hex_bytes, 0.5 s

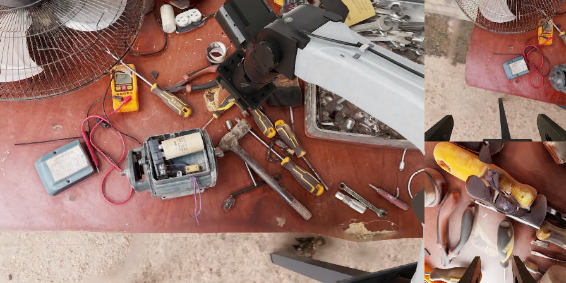R 96 524 274, -15 97 17, 71 22 -67, 35. L -299 267 26, -9 90 44, 98 0 19, 92. Camera 573, 10 95 30, 99 -10 0

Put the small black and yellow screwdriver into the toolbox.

7F780181D7F47F57FAA2A800800800800800800000
